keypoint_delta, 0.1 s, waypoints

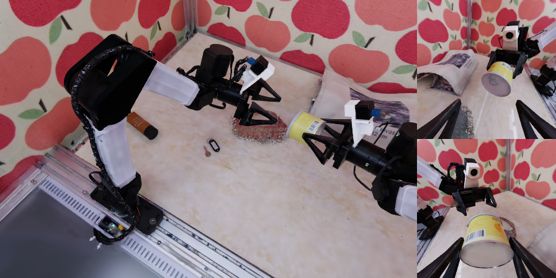R 250 517 370, -71 15 69, 70 20 68, 74. L 160 518 439, 93 16 -32, -29 -21 -93, 91. Camera 696, -1 83 56, 100 1 0

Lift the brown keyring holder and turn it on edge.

R505501465572569559533565472 L505501498513573535454584551
